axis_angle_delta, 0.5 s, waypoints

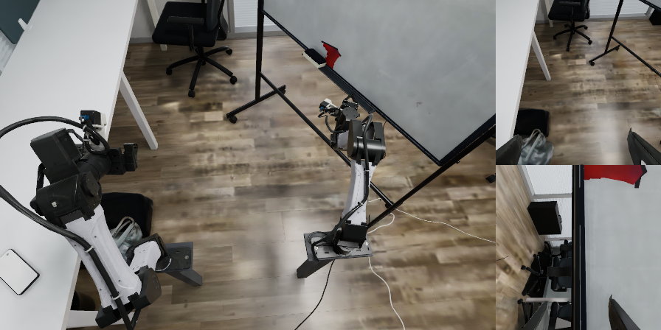R 601 -477 3, 91 -42 -4, 3 -4 100, 49. L 207 329 330, 82 -6 -57, -7 -100 0, 91. Camera -183 23 896, 49 -3 -87, -7 -100 0

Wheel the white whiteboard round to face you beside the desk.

right position: 7.0 2.6 -1.0; rotation: -0.20 0.10 0.97 8.2; gripper: 4.5
left gripper: 9.2
